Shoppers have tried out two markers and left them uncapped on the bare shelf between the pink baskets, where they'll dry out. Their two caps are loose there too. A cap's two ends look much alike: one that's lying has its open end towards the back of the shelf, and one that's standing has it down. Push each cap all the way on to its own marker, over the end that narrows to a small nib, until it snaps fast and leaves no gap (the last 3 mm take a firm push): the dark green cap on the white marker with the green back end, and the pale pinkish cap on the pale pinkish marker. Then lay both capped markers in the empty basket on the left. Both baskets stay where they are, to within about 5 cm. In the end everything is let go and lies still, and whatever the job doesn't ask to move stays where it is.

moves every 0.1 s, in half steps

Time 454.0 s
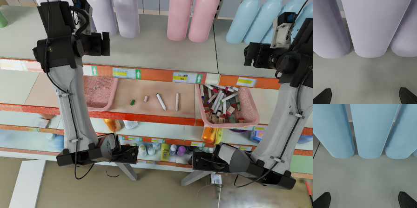C562 R584608354505557582600500494093 L449608366507558581600501491092

R477498486500496500495 L519496483500506500500
R456496469498490498495 L538494463498512502500
R437490452498484498492 L553488446500518502491
R430480445502482498494 L558476440504520502491
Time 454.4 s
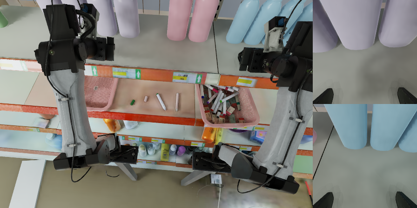C562 R577610349498561579600501501084 L455610360513562577599500483086

R430472445506482498500 L560470438508520501495
R455470461508490497500 L539472457508514501500
R457468457508490499494 L537476455506514500495
R451472451504484500494 L543478449502518498500
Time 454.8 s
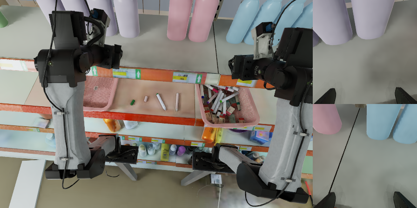C562 R566610342489563577599501513078 L464608352522562575596501471080

R438472442504478502500 L554478440502524496500
R459468457508486501500 L537474455506516496500
R461474455506486504494 L535480452504516494495
R454482449502480504494 L540486445501520492495
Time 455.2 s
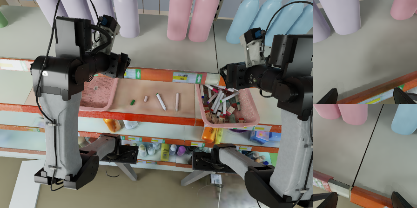C562 R556609334478565573596502527073 L472607343533562571591499458075

R452484445502478506500 L542486443499524492500
R454492445502476506495 L542494441497526492495
R456504441500474506495 L542500439496528494495
R464510448498478504500 L534500446498524494500
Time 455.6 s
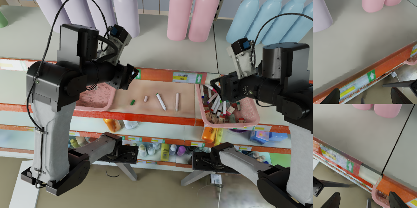C562 R547610325463565566589505545067 L480607334547563562582495443070

R469532454494480500494 L527512450494522496500
R471546460492480499494 L523526452492522501500
R473550460492482499500 L525536452490524503500
R476554468496484500494 L519544457490522503491
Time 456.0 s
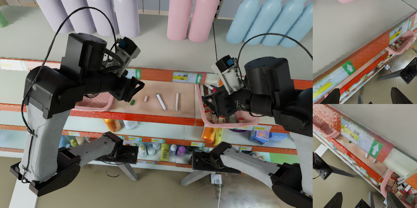C562 R540619317454570554580507559060 L485612325556565551572493430067

R478558475500486500494 L513552461492520505491
R480566477500488498500 L513556461492522507500
R489544487502492498500 L512536473496516504500
R491544493502496498494 L509542479498514504495
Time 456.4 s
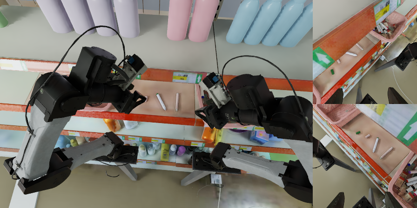C562 R536630312451573547574506567054 L487621319559570540562492422060

R488552497504496500494 L507554482498514504495
R483568493502492498500 L504570476497518508500
R492548497 L505550482500514506500
R490548501504498500495 L503552486502512506495
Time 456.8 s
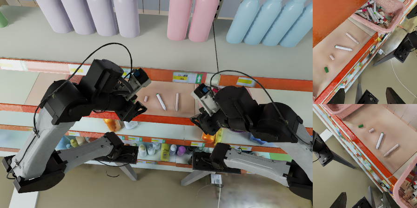C562 R533642311451575544570505571049 L488631316559574533556492417055

R488556505508498501495 L499560490504510506495
R486572505506498498500 L495574490503510508500
R494550506 L496552494502508506500
R493548515506504498494 L494552498504506504495
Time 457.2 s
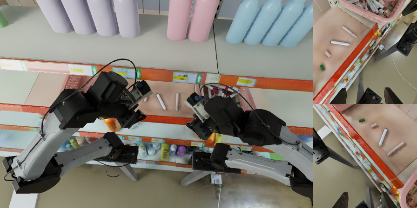C562 R531653311451576543568503573044 L488643314557577530553494415051

R490552523508506501494 L494560502506502504495
R490570525508506497500 L490576503506502506500
R495550518506504498500 L492554505504500504500
R496546528506508498500 L487552513506494504495
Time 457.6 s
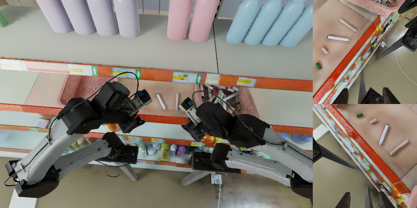C562 R529664314453576544570501572040 L486654314555578530552496415046

R491546541508512499500 L486556523508490501495
R491562547506514496500 L480570525508486503500
R496548534504510494500 L487550519508490501500
R499544538502510494500 L486548527508486501495
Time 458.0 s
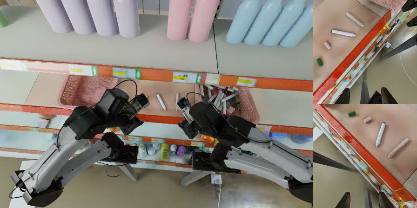C562 R527674320456576548574500567040 L484664317552578536559498419042

R495540548502514498500 L481552541510478501495
R493546551498514496500 L475560546508472503500
R495546540496512496500 L473558552506470502500
R494534534496508498500 L474552558506468502500
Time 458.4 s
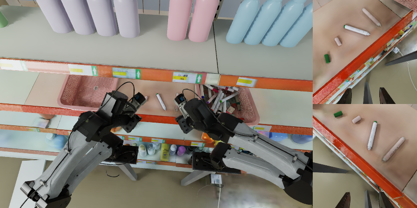C562 R526681328462577551580499560040 L481674326545576546572501430039

R494522528498506500500 L475544552504472502500
R495512516 L479536544502478502500
R496504506 L481530539500480500500
R498498504 L482528533498484500500
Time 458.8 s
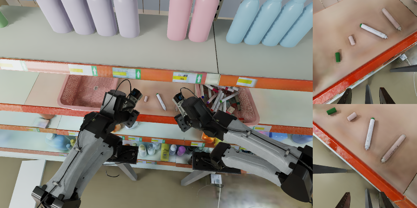C562 R526684330465579550582500558040 L477679334537576554581502442039

R496494504 L486524527498488500500
R496494504 L493518518498492500500
R496494504 L497514514498494500500
R496494504 L497512514498494498500
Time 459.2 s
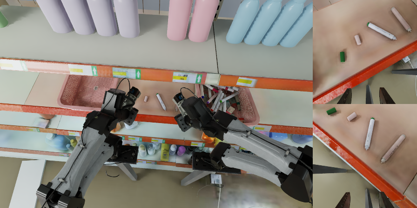C562 R526684330465579550582500558040 L476682337534576555584502446039

R496494504 L493514517498492498500
R496494504 L493514515496492498500
R496496504 L495514514496494498500
R498496502 L497510510
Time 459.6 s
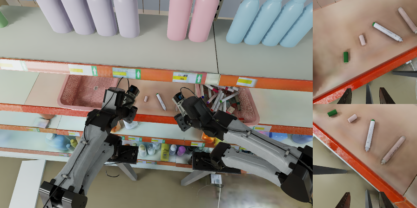C562 R525684330464578551582500558040 L474683339531577556586502449039

L500508506
L502504502
L504504502
L504504502
L504504500
L504504500
L504502500
L504502502
L504502502
L504502502
L504502502
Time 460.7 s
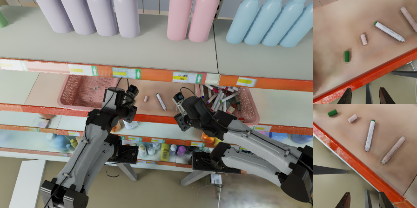C562 R525684330464578551581500558040 L474684340531577556587501450039

L504502502
L504502500
hold
hold
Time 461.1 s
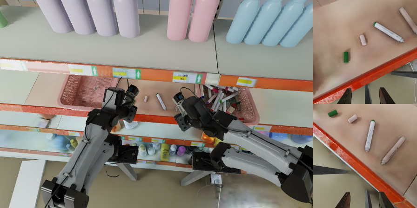C562 R525684330464578551581500558040 L474684340532577555587500450039

hold
hold
R501504514498510500500 L511512521498492500500
R502508528498518502500 L521524543494484500500
R503512540496526502500 L526542552486474503500
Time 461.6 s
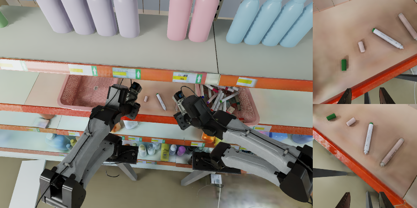C562 R525684333464577552583501555040 L478686345533576555587499450039

R505516544496532500500 L522550555486466505500
R505514548496536502500 L520548557488462507500
R505502538500528502500 L507530538492468507500
R505500548502534504500 L509528540496464506500
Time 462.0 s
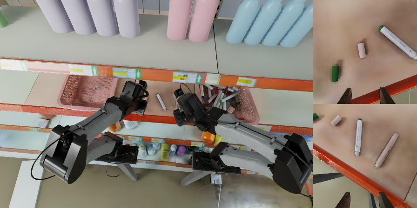C562 R526689337472580553590502544040 L483696352523583550592498461039

R502498562504540506500 L520520557504462504500
R504498558502536504500 L517516551502466504500
R506504564502542506500 L509512547504470502500
R507506574505546508500 L511504551510476499500
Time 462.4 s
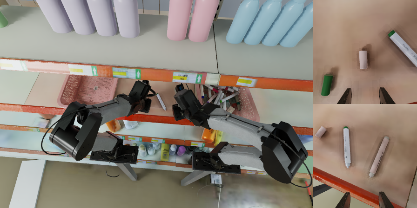C562 R526692345481580557596503528040 L485703357515585551596499473039

R509512580505554508500 L509498542510484499500
R511514573504554506500 L506488528508488501500
R508502556506542506500 L506476524510492499500
R507502550506538506500 L505476522510494499500
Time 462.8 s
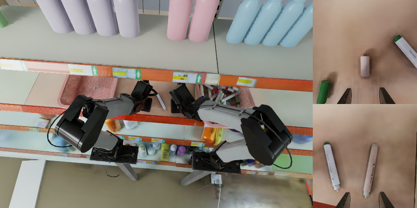C562 R527696354492580559600505507040 L486705358513585551597500476039

R507500548508534505500 L505476522510494499500
R505504546506532506500 L505476522508494499500
R504500536506526504500 L505476520508494499500
R502498534506520504500 L505476522508494499500
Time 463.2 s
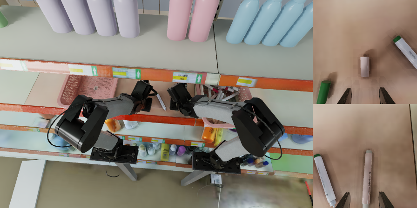C562 R528699358497580560600506496040 L486705359513585551597500476039

R500498532508516501500 L505476520508494499500
R502500530506514502500 L505476520508494499500
R502502528506512500500 L505478520508494499500
R502500530506512500500 L505478520508494499500
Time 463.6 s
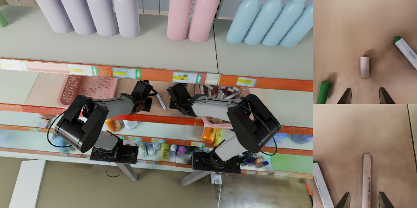C562 R529701360499579561599507492040 L486705359513585551597499476039

R500500528506510500500 L505478520508494499500
R500496524504510500500 L505478520508494499500
R499492520504508500500 L505478520508496499500
R497490518506508500500 L505482516508496499500
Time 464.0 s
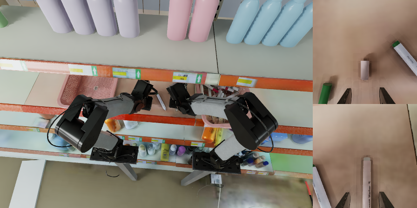C562 R529701362500579561599508491040 L486704360513584553597500477039

R499494516504506500500 L503488510
R499494516504506500500 L503490508
R499494516504506500500 L503490508
R499494514504506500500 L502490506
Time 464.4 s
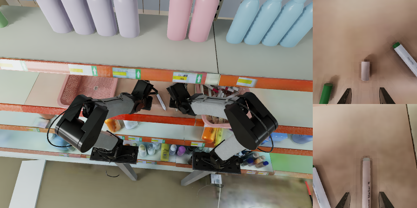C562 R529701362500579561599508490040 L486704360512584554598500478039

R497494514504506500500 L502490506
R499492512504506500500 L502492506
R499492512504504500500 L502490506
R499492512504504500500 L502492506
R499494510 L502490506
R499494510 L502492506
R499494510 L502490506
R499494510 L502490506
R499494510 L502492506
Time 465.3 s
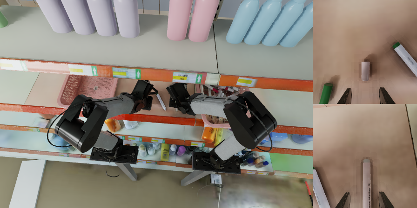C562 R529701363501579562599508489040 L486704360512584554598500478039

R499494510 L502490506
R500496506 L502490506
L502490506
L502490506
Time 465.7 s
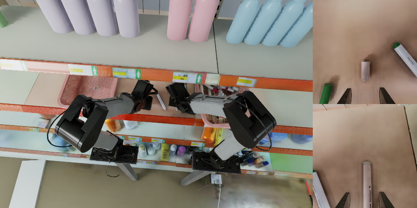C562 R529701363501578563599508488040 L486704360512584554598500478039

L502492506
L502492506
L504492506
L504492506
L502492506
L502492506
L502492506
R505520510 L505508516502502500500
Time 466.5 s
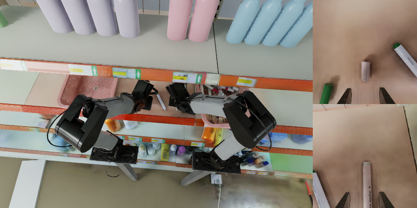C562 R529700364501577563599508488040 L486703361512583555598500478039

R509542519500498500500 L506526526
R513550515496496496500 L504536524
R512552503492494495500 L501536516496504502500
R508542495490492495500 L499526512
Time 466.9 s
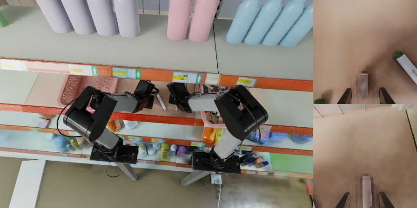C562 R530705370502576565598510486040 L488708365512582556598500478039

R506538494492492497500 L501522508
R503532490490492497500 L498520498494504502500
R503530482490492497500 L495520492492504503500
R503528480490492497485 L497516490494504500486
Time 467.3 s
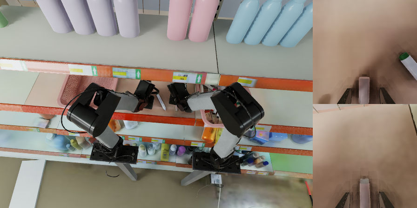C562 R530708370502577564599509486036 L488710365512583555598501478035

R503524478490492497485 L497514490494504500486
R503522480490492497469 L495514490494504500469
R503522480492492497475 L495514490494504500475
R505522480492494497489 L495514490494504500488
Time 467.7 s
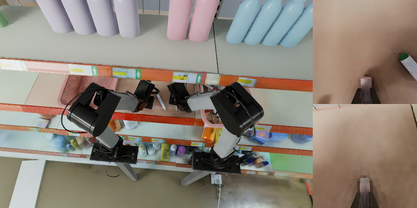C562 R530708370502577564599509487012 L488710365512582555598501478013

R505522480492494497489 L495514490494504500488
R503506480494494496489 L497498492496504500488
R503490480496494498490 L498482494500504500490
R502472472496494498490 L497464488
R500456466 L499448484
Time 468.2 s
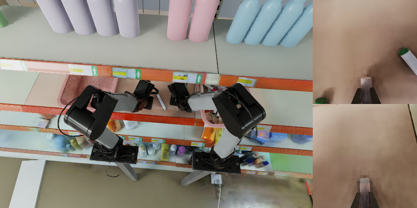C562 R531707368503579562599507486012 L486707363511584554598502478013

R492442474505500508490 L505442484501506490490
R487438483511504513490 L509442485499506484490
R484448497514510523490 L521458483494512472490
R485460509516516531490 L531470480491518462490
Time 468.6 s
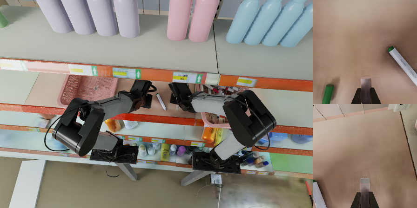C562 R530699368500575566598515484012 L487699361518582554597494476013

R483470519517520537490 L534482474485522457490
R485476521517522539490 L537492461481526455490
R486484523513522539490 L541500451479530455490
R488494523509524540490 L542504443477532455490
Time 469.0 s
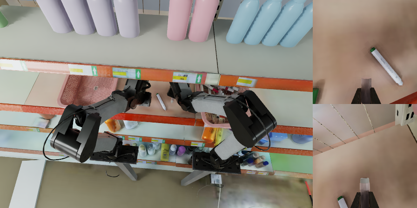C562 R525692374493564576590537477012 L491696359539579546591472470013

R490504525507524540490 L542504439477532455490
R488506527507522540490 L542498441479532453490
R486502527509522542490 L540494443481530451490
R486502523507520540490 L539492447483530453490
